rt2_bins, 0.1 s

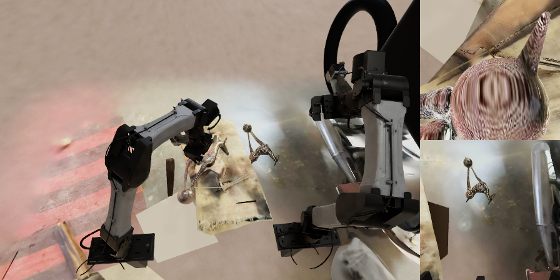R 278 -354 615, 50 -1 -87, 1 -100 1, 95. L 285 33 378, -10 -8 -99, 86 -51 -4, 49. Camera -189 27 1196, 56 -3 -83, -7 -100 0

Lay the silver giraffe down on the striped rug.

0 128 128 128 128 128 128 0 128 128 128 129 128 127 236
